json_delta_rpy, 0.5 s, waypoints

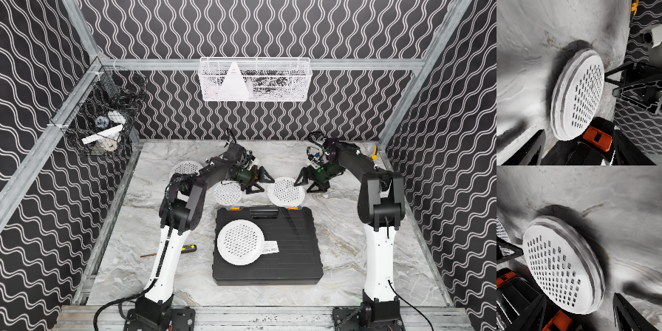R 458 -170 42, 1 58 -82, -2 -82 -58, 69. L 459 -23 55, -1 -85 -53, 0 -53 85, 70. Camera -123 48 879, 64 0 -77, 0 -100 0

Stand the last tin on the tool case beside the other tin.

{"right": {"position": {"x": -2.1, "y": 4.3, "z": -13.2}, "rotation": {"roll": 0.4, "pitch": 1.0, "yaw": 0.9}}, "left": {"position": {"x": 0.2, "y": -2.1, "z": -17.9}, "rotation": {"roll": 0.6, "pitch": 1.1, "yaw": -0.1}}}
